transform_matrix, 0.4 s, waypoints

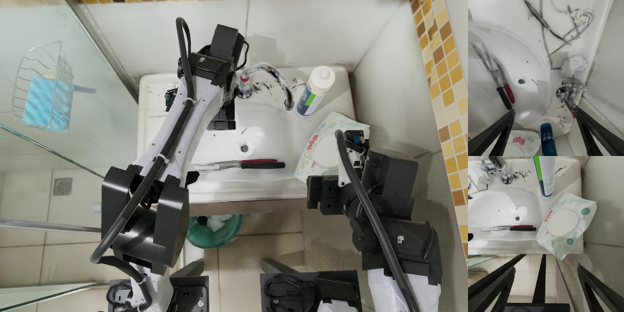R 238 -196 163, 48 1 -88, 0 -100 -1, 90. L 441 20 96, 24 -7 -97, 97 1 24, 88. Camera 136 12 769, 26 -2 -97, -4 -100 1
right matrix: 0.877 0.003 0.480 0.238 -0.001 -1.000 0.008 -0.196 0.480 -0.008 -0.877 0.163; gripper: 0.090
left matrix: 0.009 0.970 0.243 0.441 0.998 0.008 -0.067 0.020 -0.067 0.243 -0.968 0.096; gripper: 0.088

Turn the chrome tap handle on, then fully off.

done
